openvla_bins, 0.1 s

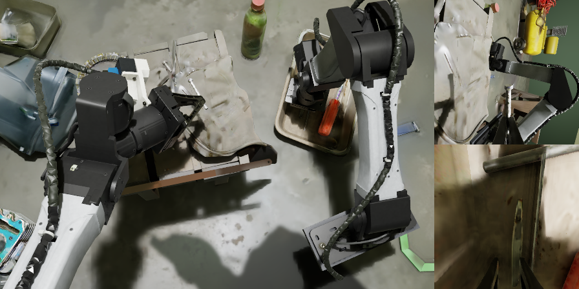R 230 -115 1104, 5 12 99, 96 27 -8, 24. L -32 -67 655, 68 -41 61, 42 -46 -78, 5. Camera 1054, 0 -26 -97

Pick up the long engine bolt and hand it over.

128 126 118 128 126 127 66 129 127 127 129 128 128 0
